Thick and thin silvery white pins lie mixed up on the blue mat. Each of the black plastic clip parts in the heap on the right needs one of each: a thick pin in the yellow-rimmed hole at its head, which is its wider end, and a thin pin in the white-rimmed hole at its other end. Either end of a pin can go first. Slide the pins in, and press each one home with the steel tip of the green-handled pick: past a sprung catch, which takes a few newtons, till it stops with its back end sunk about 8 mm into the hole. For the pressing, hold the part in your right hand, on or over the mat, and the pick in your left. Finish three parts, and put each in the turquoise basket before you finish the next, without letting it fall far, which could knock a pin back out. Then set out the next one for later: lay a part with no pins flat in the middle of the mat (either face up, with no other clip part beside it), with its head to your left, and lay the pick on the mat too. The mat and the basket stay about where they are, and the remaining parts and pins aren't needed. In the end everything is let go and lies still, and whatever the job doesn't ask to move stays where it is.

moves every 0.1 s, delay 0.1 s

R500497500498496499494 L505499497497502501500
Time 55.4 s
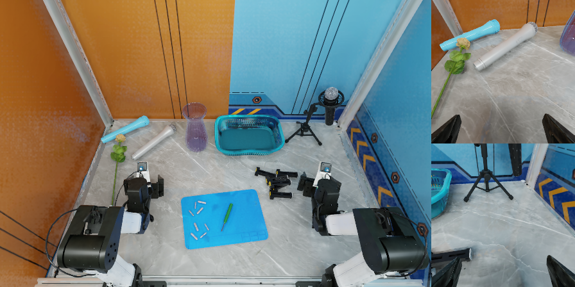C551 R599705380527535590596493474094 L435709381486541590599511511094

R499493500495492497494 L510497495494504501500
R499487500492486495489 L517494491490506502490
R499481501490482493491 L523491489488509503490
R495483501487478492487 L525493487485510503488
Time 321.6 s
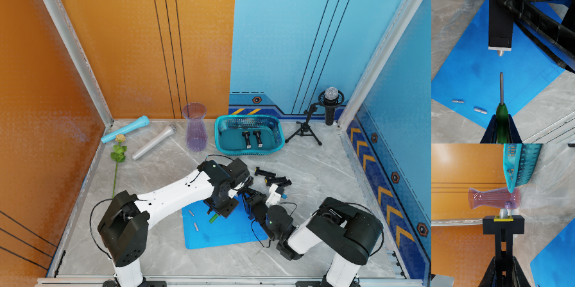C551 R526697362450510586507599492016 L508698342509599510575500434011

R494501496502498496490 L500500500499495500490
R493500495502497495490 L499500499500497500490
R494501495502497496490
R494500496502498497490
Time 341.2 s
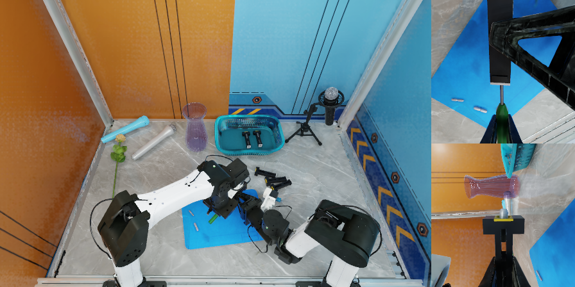C551 R521698358445511583506599491016 L507699341509599509575499434011

R532498525502493499490
R524498518502491498490
R518497511502482499490
R513495508502474499490
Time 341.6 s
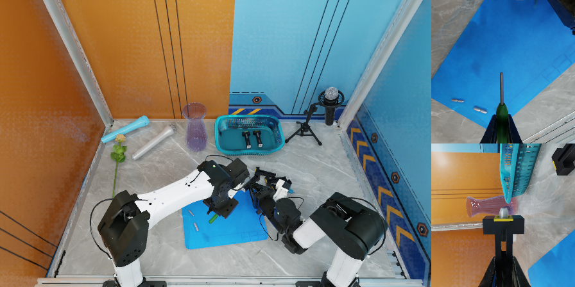C551 R533699368448512584507599490016 L507699341509599509575499434011

R521495513502469500490
R522495513503467500490
R503495502518468484490 L502499500
R490498490533472468490 L502499500
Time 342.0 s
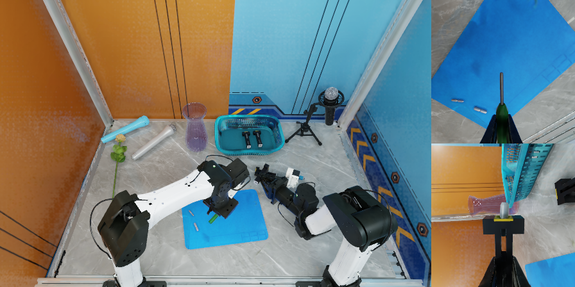C551 R545698377434511574508599493016 L507699341509599509575499434011

R484499484547478456490 L502499500
R489498488555483452490
R493497493560486450490
R495497496563488449490
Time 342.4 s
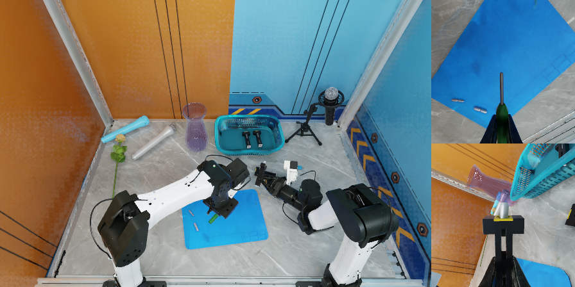C551 R542698374425512565542584534016 L507699341509599509575499434011

R496497497564489448490
R497497498564490448490
R497497498564490448490
R497497498564490448490
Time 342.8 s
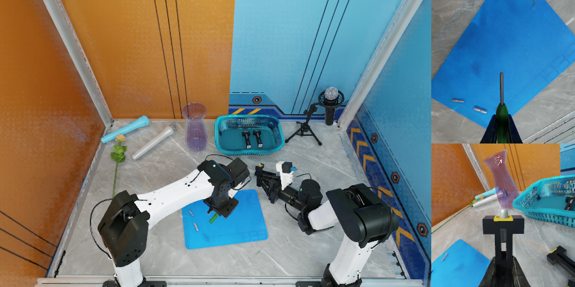C551 R542698374425512565565524572016 L508698341509599509575499434011

R497497498564490448490
R497497498564490449490
R497497498564490449490
R497497498564490449490
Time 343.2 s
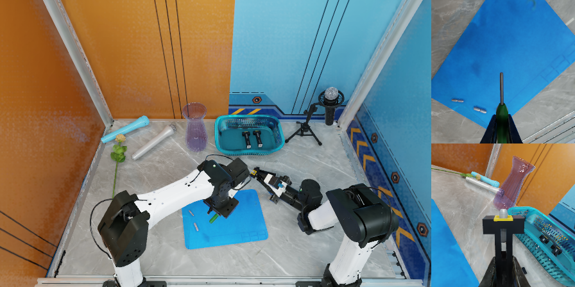C551 R542699373425511565552449569016 L508698341509599509575499434011

R497497498564490449490
R497497498564490449490
R487497492547489464490
R479497486530488478490
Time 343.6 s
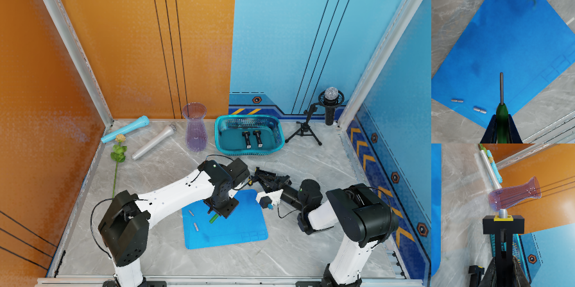C551 R542699373425510565510404527016 L508699341509599509576499434011

R474497483516488489490
R477497485508489495490
R485497489505493497490
R488497491503494499490
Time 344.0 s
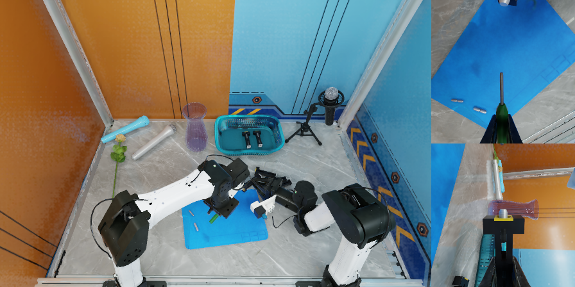C551 R536699370421510560495401510016 L508699341509599509576499434011

R488497492502494500490
R489497492501494500490
R489497492501495500490
R490497492501495500490
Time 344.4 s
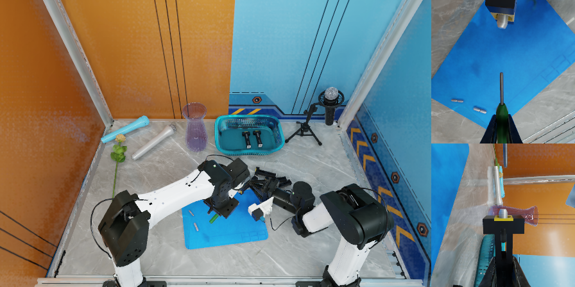C551 R532699368418510557494401508016 L508699341509599509576499434011

R489497492501495500490
R491497493501495500490
R493497495501496501490
R496497497500497501490
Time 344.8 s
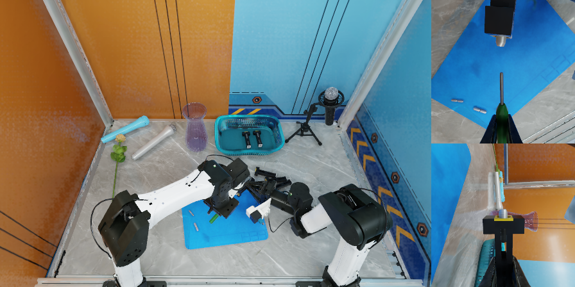C551 R530699366416510554493401508016 L508699341509599509576499434011

R497497497
R497497497
R497497497
R497497498
R497497498
R497497498
R497497497
R497497498
R497497498
R497497498
R497497498
R497497498
R498497498
R499498499
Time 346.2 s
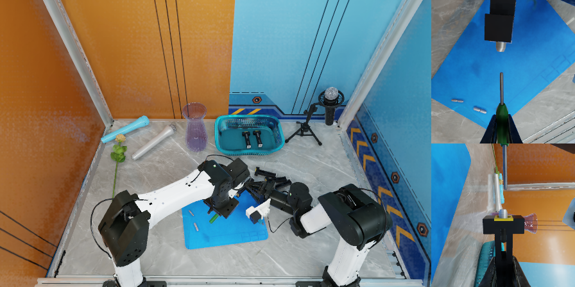C551 R529699365416510553493400507016 L508699341509599509576499434011

hold
hold
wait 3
R498499498 L500500500500498499490
R496499497499498500490
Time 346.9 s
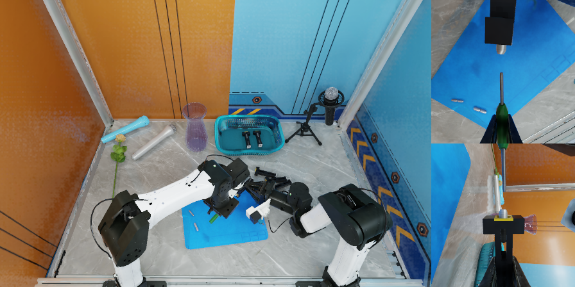C551 R529698365415509552494400508016 L508699341509599509576499434011

R494499495
R493499494499498501490
R495498496
R498498498
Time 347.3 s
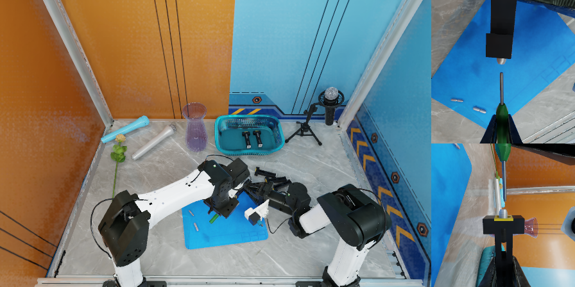C551 R527699364414510550494401509016 L508699341509599509576499435011

R501498500
R501498500
R501498500
R501498500
R501498500
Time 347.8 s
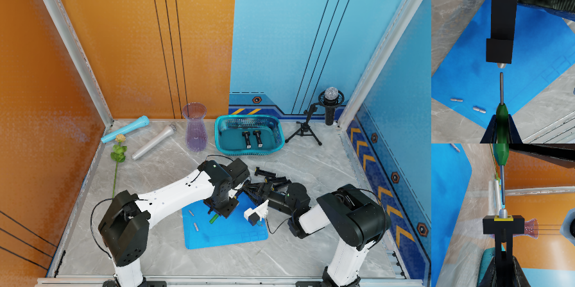C551 R526699363413510549494401509016 L508699341509599509577499436011

R501498500
hold
hold
hold
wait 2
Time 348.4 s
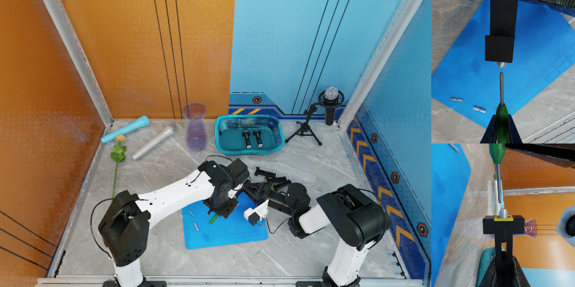C551 R526698363413509549494401509016 L507699341508599509577499436011

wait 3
R500500500502500498490
R500501499503500497490
R498501498503499497490
R497503497502498498490
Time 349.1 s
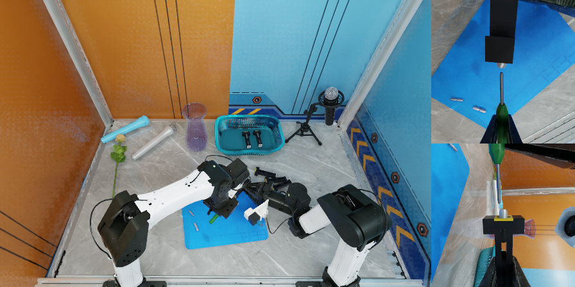C551 R526697363413508549494400507016 L507699341509599509577499436011

R495504495501498498490
R493504494500497498490
R492505491500496498490 L503499503501500499490
R492505490500495498490 L506498506502500498490
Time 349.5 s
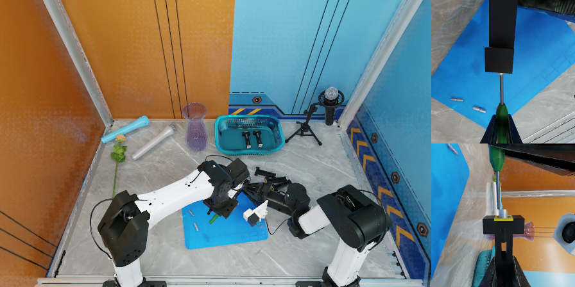C551 R525697362413508548494400505016 L507699341509599509577499436011

R492505489500494498490 L508497508503500497490
R491506487499493498490 L511496510505500496490
R490506485499492498490 L513495512505500495490
R489507483499491498490 L515494514506500494490
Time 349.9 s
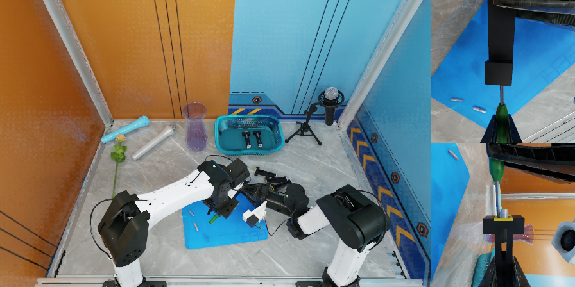C551 R524697361412508546494400505016 L507699341509599509577499436011

R487507480499490498490 L516492517507500493490
R485507478498488498490 L519491519508500492490
R485507476498487499490 L522490521509500490490
R484507475498487499490 L525489523511500489490
R484507473498486499490 L527488524511500488490
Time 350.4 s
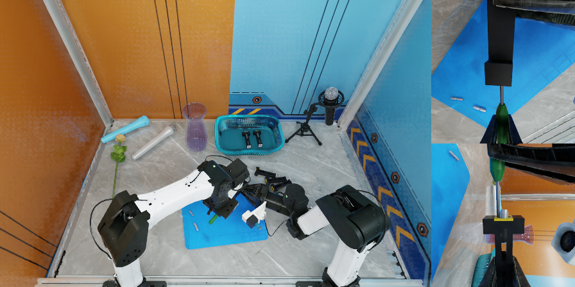C551 R523697361412508546494400505016 L507699341508599509577499436011

R483507472498485499490 L529487526512500487490
R483507470497484499490 L530486529513500486490
R482507468497483499490 L532484530514500486490
R482507468497483499490 L532484530514500486490
R482507469497483499490 L532484530514500486490
R482507469497483499490 L532484530514500486490
R482507469497483499490 L532484530514500486490
R482507469497483499490 L532484530514500486490
R482507469497483499490 L532484530514500486490
R482507469497483499490 L532484530514500486490
R482507469497483499490 L532484530514500486490
R486507475498486499490 L524488523510500489490
R490506480498489499490 L517492515507500493490
R495506489499494499490 L510496508504500496490
R499505495499497499490 L505498503501501498490
R501505499499499498490 L502500501500500500490
R505505502499500499490
R508505505498502499490 L502499501
R509505506498502499490 L502499502
R510505507498503499490 L501500502
R510505507498503499490 L502500502
R509505507498503499490 L502500501
